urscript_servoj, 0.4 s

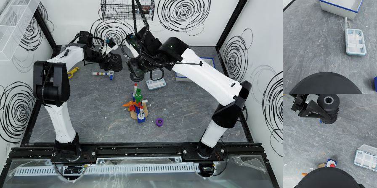R joints 53 97 109 -66 12 15, 281 14 320, 52 35 -78, 56 -83 1, 62. L joints -7 112 87 -33 50 48, 444 120 177, 25 -81 -54, -94 -33 6, 61. Camera -196 20 860, 53 -4 -85, -3 -100 3
servoj([0.9255, 1.6925, 1.9099, -1.1447, 0.2131, 0.2590]) # right
rq_move(87) # right
servoj([-0.1251, 1.9583, 1.5124, -0.5784, 0.8788, 0.8362]) # left
rq_move(88) # left

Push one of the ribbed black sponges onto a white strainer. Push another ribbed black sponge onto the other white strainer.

servoj([1.0959, 1.5150, 1.6619, -1.0909, 0.4166, 0.4856]) # right
rq_move(104) # right
servoj([-0.2165, 1.8230, 1.4284, -0.6053, 0.9221, 0.8862]) # left
rq_move(102) # left
